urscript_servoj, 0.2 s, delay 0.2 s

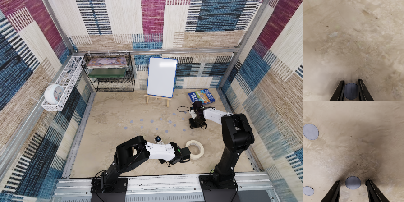R joints 9 107 64 -36 0 1, 358 -250 14, 17 3 -98, 15 -99 0, 39. L joints -75 120 76 -53 -32 -107, 176 -1 14, 46 24 -86, 50 -87 3, 23. Camera -120 55 908, 63 0 -78, -3 -100 -2
servoj([0.1565, 1.8687, 1.1224, -0.6294, -0.0005, 0.0095]) # right
rq_move(146) # right
servoj([-1.3021, 2.0893, 1.3249, -0.9218, -0.5536, -1.8661]) # left
rq_move(192) # left

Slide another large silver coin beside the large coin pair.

servoj([-1.3097, 2.0864, 1.3216, -0.9465, -0.5266, -1.8787]) # left
rq_move(193) # left
